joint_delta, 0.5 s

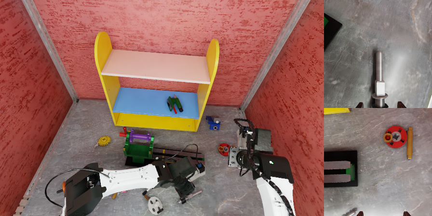R joints -7 62 71 -67 -1 0, 255 -331 255, 52 -6 -85, -11 -99 0, 39. L joints -66 115 86 -28 10 -10, 175 -169 98, 4 -55 -83, -87 -44 24, 33. Camera -60 -33 882, 66 0 -75, 4 -100 3

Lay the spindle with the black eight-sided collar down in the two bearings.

R500500500500500500499 L481534520520410508499
